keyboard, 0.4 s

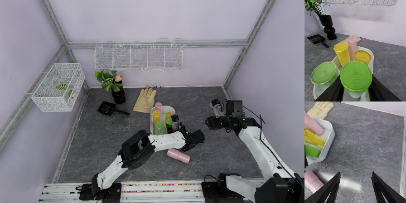R 330 688 435, -15 80 58, 96 -1 27, 62. L 106 743 451, -33 30 90, 93 -4 36, 44. Camera 872, 0 77 64, 100 0 0

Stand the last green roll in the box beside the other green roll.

L> a1 f10 s1 j1 x44
